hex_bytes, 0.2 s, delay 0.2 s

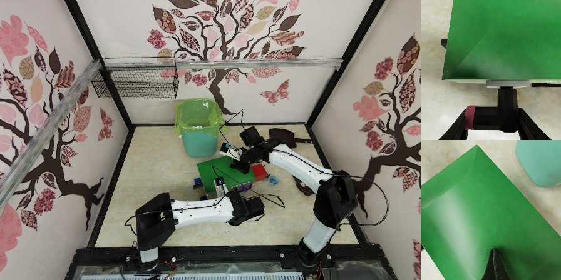R 92 731 462, -51 84 18, 35 1 93, 0. L 36 778 320, -20 77 61, 95 0 30, 55. Camera 889, -1 76 64, 100 1 0

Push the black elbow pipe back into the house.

800800800800800800FFF800800800800800800DB0
